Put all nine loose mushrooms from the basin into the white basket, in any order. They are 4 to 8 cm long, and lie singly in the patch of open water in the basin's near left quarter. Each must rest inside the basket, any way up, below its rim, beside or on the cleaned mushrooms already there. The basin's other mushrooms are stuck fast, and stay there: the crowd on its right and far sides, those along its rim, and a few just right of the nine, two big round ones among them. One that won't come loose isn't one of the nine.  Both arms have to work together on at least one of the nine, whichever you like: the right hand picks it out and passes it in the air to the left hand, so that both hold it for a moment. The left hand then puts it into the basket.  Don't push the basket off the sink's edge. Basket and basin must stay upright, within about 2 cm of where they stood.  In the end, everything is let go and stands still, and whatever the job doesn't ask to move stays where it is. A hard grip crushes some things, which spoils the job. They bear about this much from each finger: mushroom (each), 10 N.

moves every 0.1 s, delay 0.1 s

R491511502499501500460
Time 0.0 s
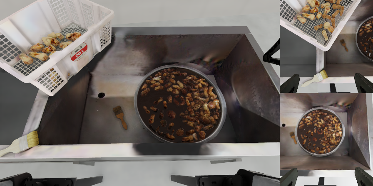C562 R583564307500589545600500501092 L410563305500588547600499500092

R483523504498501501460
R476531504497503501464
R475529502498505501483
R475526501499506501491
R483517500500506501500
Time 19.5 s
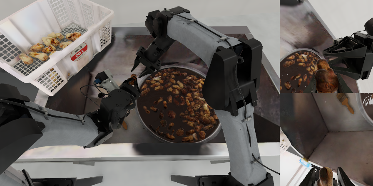C562 R497623337444580477580546462037 L493616327528527592557418507030

R509525512504496498500 L472478494495498501500
R508529509507493497500 L470482502492498503500
R510534506508492495500 L468479507491498502500
R510532502505493495500 L482481506495500499500
R510531499505493494500 L488474511496501498500
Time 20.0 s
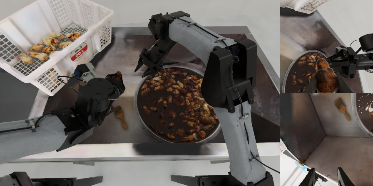C562 R500629340446582479583546468037 L480607325522537590561423517030

R509532500506492495500 L486475514492501500500
R510534498507491494500 L479470517491501501500
R508524499506493495500 L489471514497501499500
R508522498506492494495 L490472514496502499500
R507521499507491495495 L485478514492502502500
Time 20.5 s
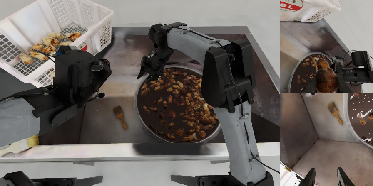C562 R504640339452585480587543476036 L471598331519548586563427527030

R506524498508490494500 L478472519491502503500
R504518497506492495500 L488473515496502501500
R503517497507491495500 L489474516496503501500
R502518497508490495500 L484480516492503503500
R502521496508489494500 L476477522490502503500
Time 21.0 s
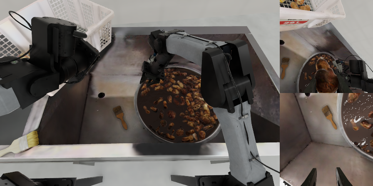C562 R506647338458589482591540485033 L462590336516559579566434536030

R501514497507491495500 L486485519493502502500
R501514498507491495500 L487492519492503503500
R502517498507490495500 L483495519489503504500
R502519498508489494500 L474491525488502505500
R501515498506491495500 L483493520492502503500
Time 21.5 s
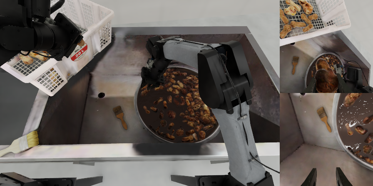C562 R507654337464592484593536496033 L451582342512570570568443546030

R502517497506491494500 L484496521492503503500
R502520497506490494500 L480500521489503504500
R503525496506489493500 L471499527488502504500
R502520496505491494500 L480501522492502503500
R503524495504491493500 L481506523493502503500
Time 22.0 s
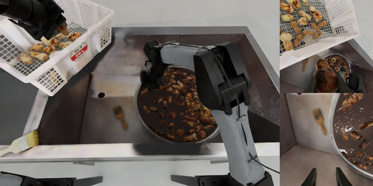C562 R508658337470595488595531507033 L439577350507580560571454553030

R504528494504490492500 L479511523490502504500
R504532495504489492500 L470515528488501504500
R504530493502491493500 L478516522492501503500
R505533492502490492500 L483524521492502503500
R505534493502490492500 L486530520490502503500
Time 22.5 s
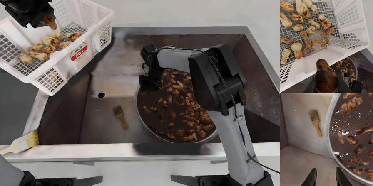C562 R508663337476597491595526517033 L428578358503586551572463558030

R505536493503488491500 L482537525489502504500
R505531492502491492500 L485535519491501503500
R505531492502490492500 L488539516492501502500
R505532493502490492500 L491539515492501502500
R505537493503489491500 L489545518491500503500
